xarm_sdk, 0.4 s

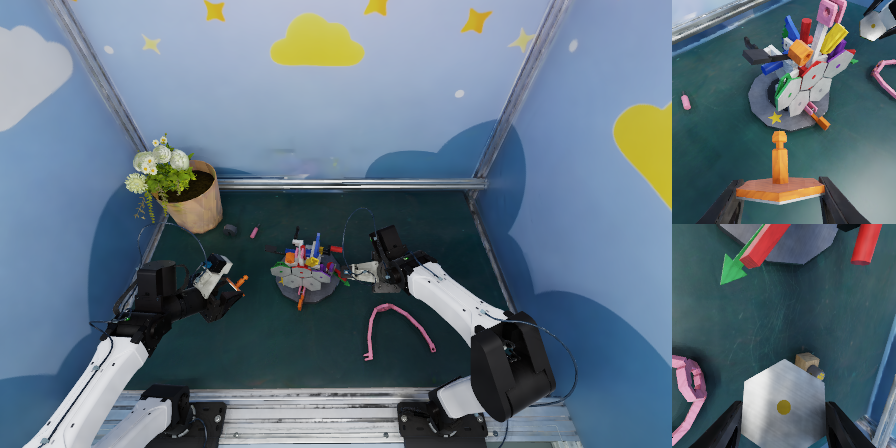R 332 -177 130, 50 9 -86, 87 0 50, 54. L 254 197 184, 60 -58 -55, -69 -72 0, 53. Camera -122 -54 889, 63 0 -77, 0 -100 0
right.set_servo_cartesian([331.7, -176.7, 129.5, 149.8, -4.6, 92.3])
right.set_gripper_position(484)
left.set_servo_cartesian([254.3, 197.2, 184.4, 179.8, -56.5, -43.4])
left.set_gripper_position(482)

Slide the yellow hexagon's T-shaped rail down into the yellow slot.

right.set_servo_cartesian([321.0, -144.3, 181.6, 146.6, 27.0, 112.1])
right.set_gripper_position(116)
left.set_servo_cartesian([254.3, 196.9, 184.6, 179.8, -56.4, -43.3])
left.set_gripper_position(108)
